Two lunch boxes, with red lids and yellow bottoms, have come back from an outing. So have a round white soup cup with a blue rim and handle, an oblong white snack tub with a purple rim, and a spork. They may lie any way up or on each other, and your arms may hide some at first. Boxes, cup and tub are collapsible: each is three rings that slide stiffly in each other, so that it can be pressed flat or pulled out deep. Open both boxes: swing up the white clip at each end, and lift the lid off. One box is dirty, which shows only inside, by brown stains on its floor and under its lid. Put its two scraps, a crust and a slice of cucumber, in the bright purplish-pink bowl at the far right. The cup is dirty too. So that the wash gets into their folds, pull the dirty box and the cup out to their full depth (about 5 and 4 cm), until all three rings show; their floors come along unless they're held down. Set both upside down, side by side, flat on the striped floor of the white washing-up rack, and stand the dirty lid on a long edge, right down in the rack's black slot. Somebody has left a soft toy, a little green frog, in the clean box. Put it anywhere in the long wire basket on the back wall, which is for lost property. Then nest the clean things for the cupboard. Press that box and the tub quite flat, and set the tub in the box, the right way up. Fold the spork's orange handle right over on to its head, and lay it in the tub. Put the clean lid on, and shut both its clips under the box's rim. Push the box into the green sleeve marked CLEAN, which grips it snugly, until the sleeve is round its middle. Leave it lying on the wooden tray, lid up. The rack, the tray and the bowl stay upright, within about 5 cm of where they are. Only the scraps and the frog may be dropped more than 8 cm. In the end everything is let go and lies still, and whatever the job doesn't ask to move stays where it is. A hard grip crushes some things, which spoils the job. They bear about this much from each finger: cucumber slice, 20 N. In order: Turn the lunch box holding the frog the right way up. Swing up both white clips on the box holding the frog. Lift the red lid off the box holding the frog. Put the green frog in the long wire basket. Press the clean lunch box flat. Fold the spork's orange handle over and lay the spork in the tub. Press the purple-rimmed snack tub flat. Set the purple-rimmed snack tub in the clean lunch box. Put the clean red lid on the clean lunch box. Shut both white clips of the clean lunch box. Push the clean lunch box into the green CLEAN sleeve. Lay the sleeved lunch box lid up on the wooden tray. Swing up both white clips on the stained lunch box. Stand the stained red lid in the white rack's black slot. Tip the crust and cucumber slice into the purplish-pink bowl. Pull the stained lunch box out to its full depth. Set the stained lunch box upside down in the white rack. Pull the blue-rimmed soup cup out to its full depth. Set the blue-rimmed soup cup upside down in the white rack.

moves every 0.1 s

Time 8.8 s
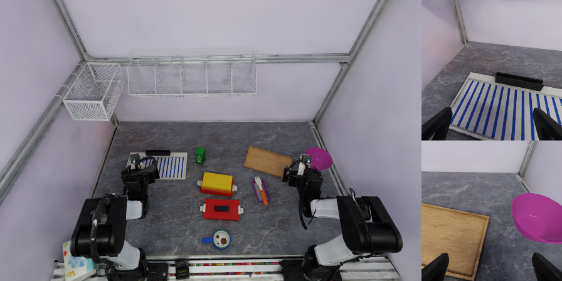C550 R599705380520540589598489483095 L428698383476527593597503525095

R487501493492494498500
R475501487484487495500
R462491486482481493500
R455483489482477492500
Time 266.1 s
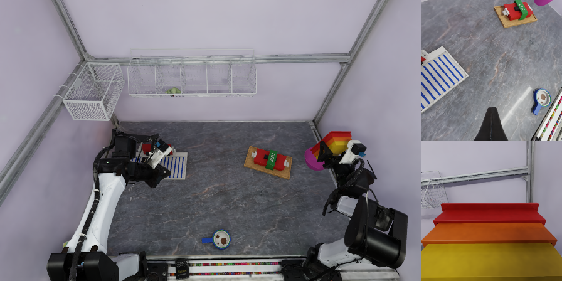C550 R619661383497484599600508505078 L465672352557570543572483433000

R543522516494517489490 L437541504502481531500
R526532513487510493490 L455525503502486522500
R518543513481507497490 L470512503502491513500
R514549514474505499490 L482503501502494507500
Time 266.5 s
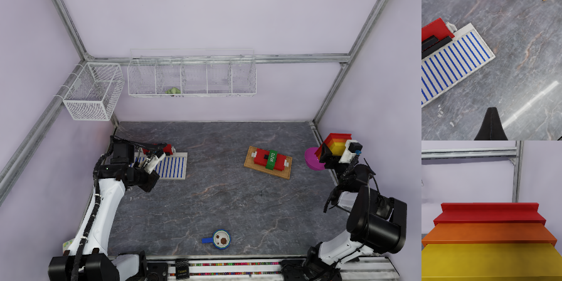C550 R626672388504498600600502496078 L454680354536580549580500440000

R511554515469504501490 L488501498502496503500
R509545515466503501490 L490501496501496502500
R505540514464502502490 L492501495500497501500
R504533512463502502490 L494501496
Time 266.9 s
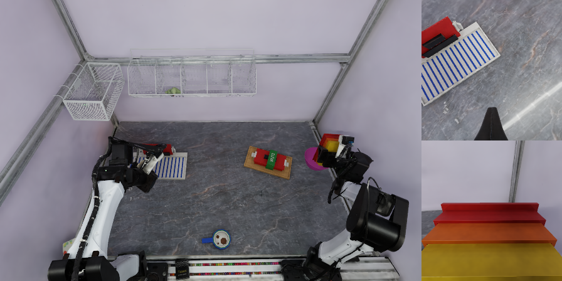C550 R628683394506527596600502493078 L452680354533579551582503442000

R504529510463502502490 L496502497
R503528508462502502490 L499503497
R502529505461501503490 L500501498
R501529502460501503490
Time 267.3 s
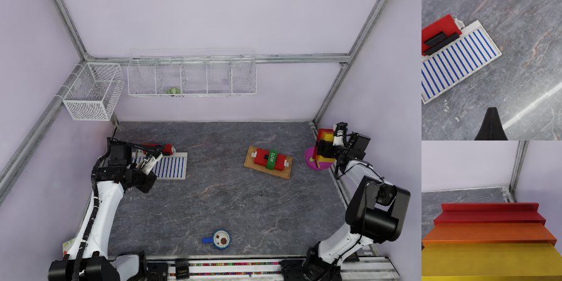C550 R629686401505555583600501493078 L451681354532580551582503443000

R501528499460501503490
R500527495459501503490
R498526491459501503490
R499522491461501502490
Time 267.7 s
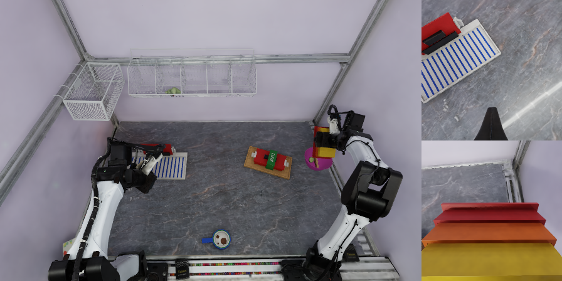C550 R630690408504579561600500493078 L451681354532580550582503443000

R500518491463500502490
R501513492474500501490
R502509491483500501490
R499508484489500501490
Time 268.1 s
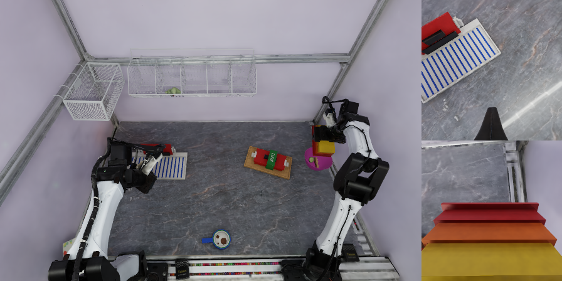C550 R631692411504589545600499493078 L451681354532580550582503443000

R500503488493500500490
R500502490495500500490
R500501492496500500490
R500500493496500500490
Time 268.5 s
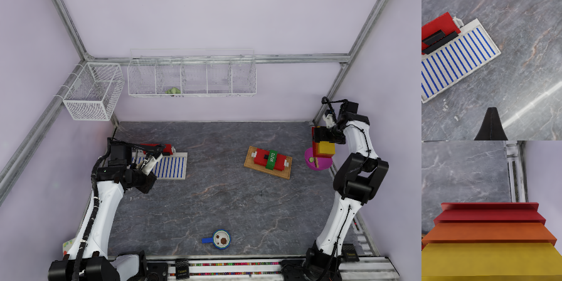C550 R631693410504590543600499493078 L451681354532580550582503443000

R500500493497500500490
R500500494
R500501495
R501501497
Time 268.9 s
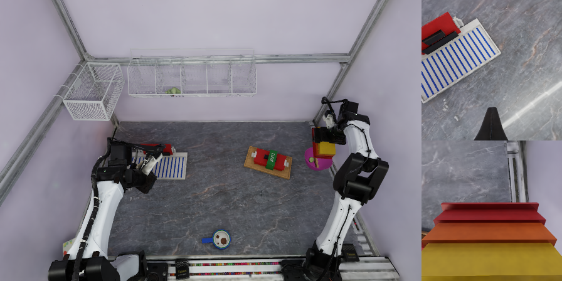C550 R631693409504591541600499493078 L451681354532580550582503443000

R501500498
hold
hold
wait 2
R497486497499499500490
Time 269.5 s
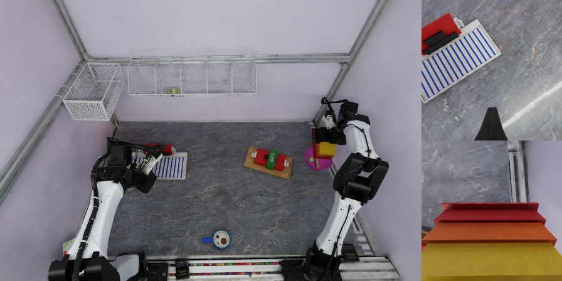C550 R630693408504592540600499494078 L451681354532580550582503443000

R492473494499497499490
R474477490499490497490
R456491485498483495490
R437505474495478495490
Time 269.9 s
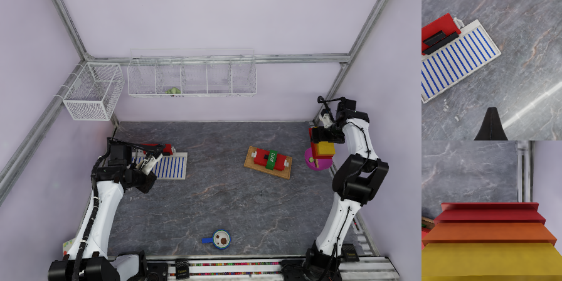C550 R623690404502593536600497503078 L451681354532580550582503443000

R430504472497475494490
R433500474500475494490
R437499476501476494490
R439501477501476494490
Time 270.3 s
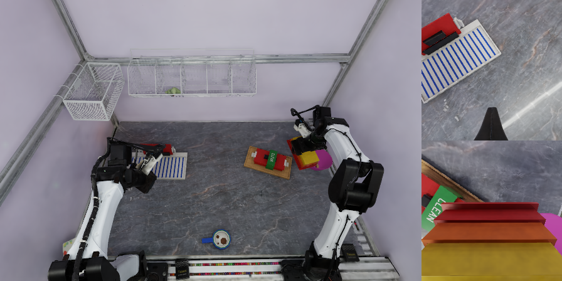C550 R600694393497595529595494530078 L451681354532580550582503443000

R438505476500476494490
R437507473499476494490
R437508472499477495490
R438508472498477495490
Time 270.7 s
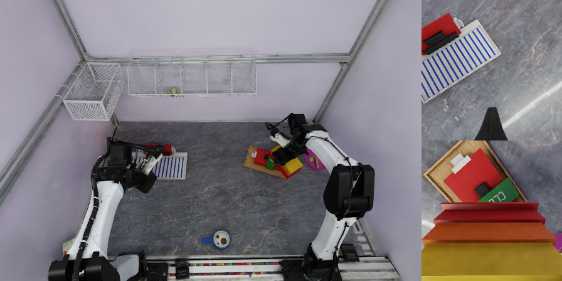C550 R578698384494597524583492555078 L451681354532580550582503443000

R439508472498477495490
R439509471498477495490
R439510468497477495490
R439509468497477495490
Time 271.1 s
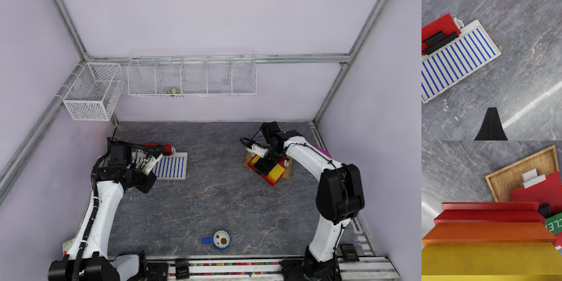C550 R557701375493598519565490576078 L451681354532580550582503443000

R440510468496478495490
R441514466494478494490
R442518466492478493490
R442519466492477492490
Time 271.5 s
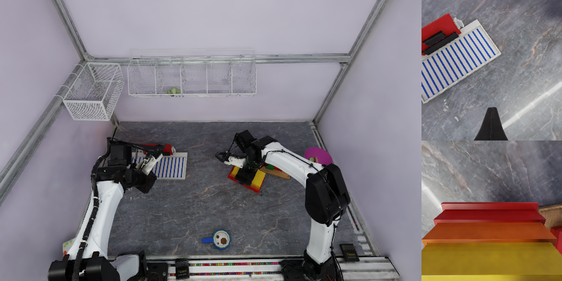C550 R536705365493599513542491590078 L451681354532580550582503443000

R443517466492477492490
R444516465492477492490
R445516464492477491490
R445517466493477492490
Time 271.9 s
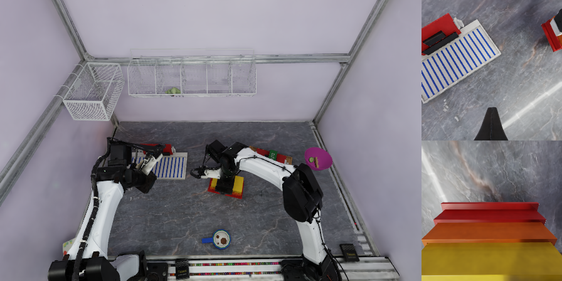C550 R514709356495600508517493598078 L451681354532580550582503443000

R444517467493477492490
R461525475494483493490
R478532482495489494490
R500532486495495494490
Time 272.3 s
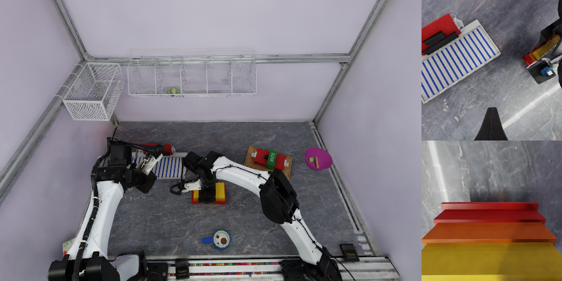C550 R498716349497600504498496600078 L451681354532580550582503443000

R506527493496499495490
R508519494497500497490
R507515495497500497490
R507512494497500497490
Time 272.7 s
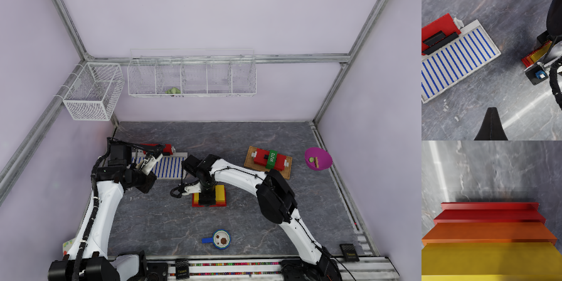C550 R499719349498600504497496600078 L451681354532580550582503443000

R506509495497500497490
R507509495497500497490
R507509495497500497490
R507509495497500497490
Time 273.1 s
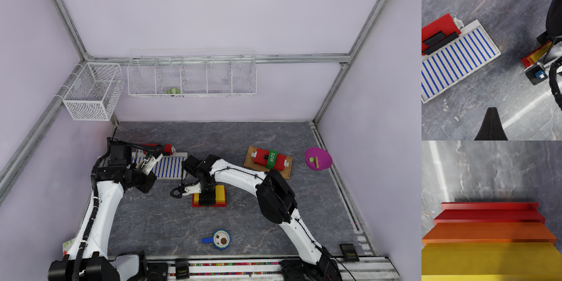C550 R499720348498600503497497600078 L451681354532580550582503443000

R506507496497500497490
R504505497
R502502498
R502499499
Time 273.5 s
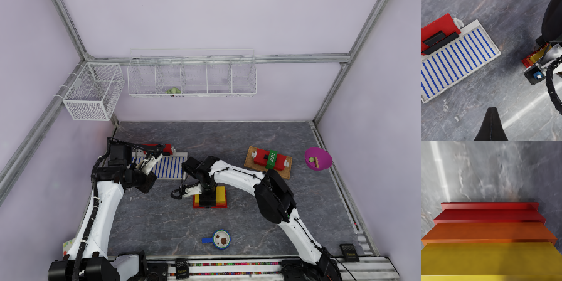C550 R500722348500600502497498600078 L451681354532580550582503443000

R502498499
R501498499
hold
R499498499
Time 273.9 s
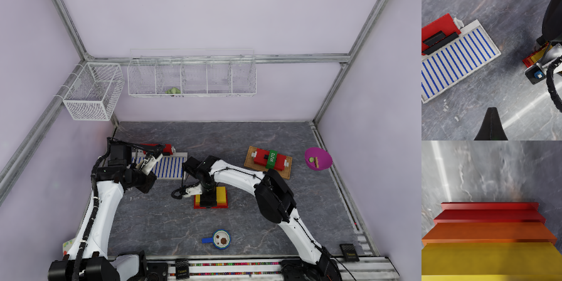C550 R501722348501600501497499600078 L451681354532580550582503443000

R498498500
R498498500
R498498501
R498498501
R498498501
R498499501
R498499501
hold
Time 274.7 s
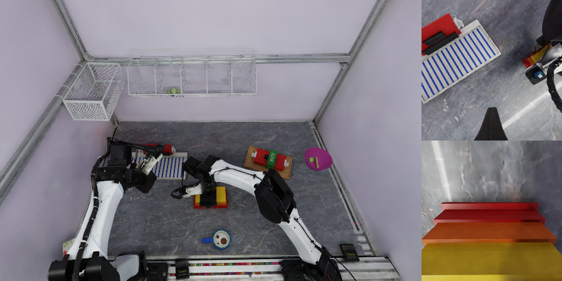C550 R500721348501600501497499600078 L451681354532580550582503443000

hold
hold
hold
R500500500500500500514
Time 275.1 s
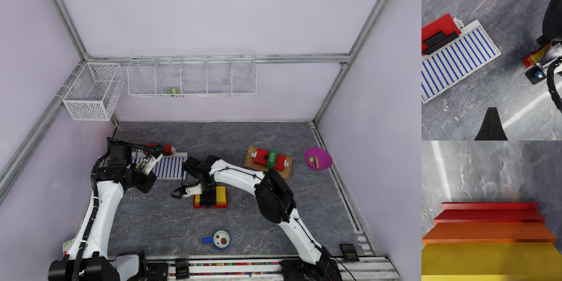C550 R500721348500600501497499600079 L451681354532580550582503443000

R500500500500500500514
R500500500500500500511
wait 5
R503501498
R505501496499500498500
R507481495498500497500
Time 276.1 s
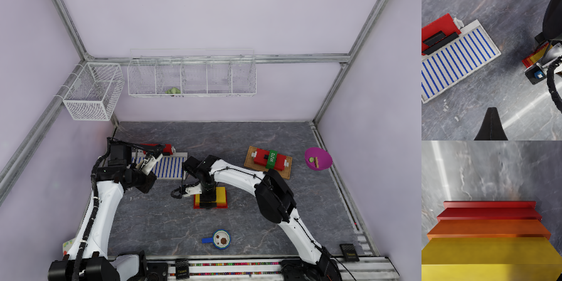C550 R500721348501600501497499600090 L451681354532580550582503443000

R508461494498500497500
R506447499500502501500
R505444503503503504500
R518455503504508507500
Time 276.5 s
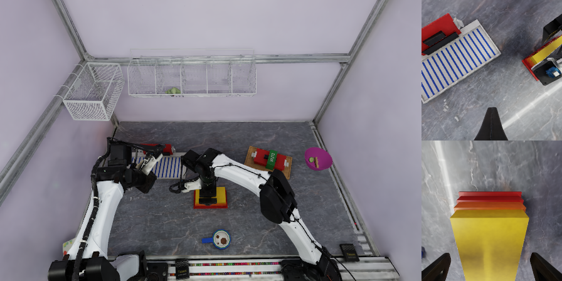C550 R500710348500600501498499600090 L451681354532580550582503443000

R527461507506512511500
R543466508507517513500 L499501500
R548469511509520516500 L498502500500499501500
R553471511510522518500 L519511499496509508540
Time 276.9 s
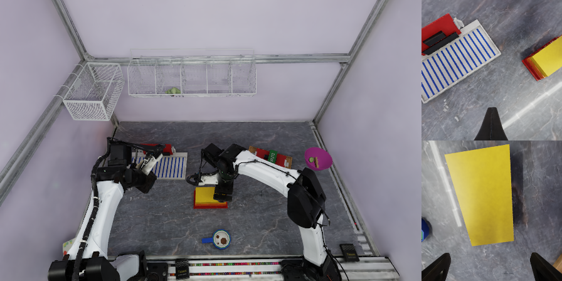C550 R517701347493600505514496599090 L452681354532580550582503443007

R555471511511524519500 L539521497493520515540
R557471511511524520500 L557530496489529520540
R557471512511524520500 L556534495488530523540
R558473511511524519500 L552534495488530525540
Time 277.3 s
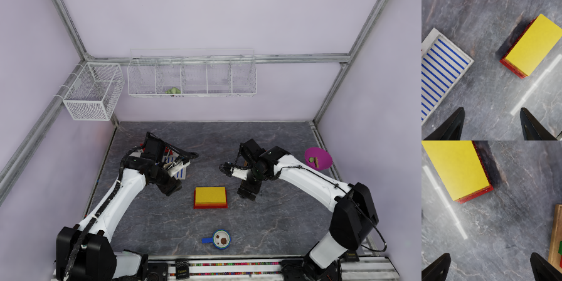C550 R539694349481597516540493591090 L473689352533589531558506419074

R558474510511524519500 L549533494489530526530
R558475508511523519500 L548532493489531526514
R558475508511522518500 L547532491488532527505
R557475509511521517500 L548533493489532526500
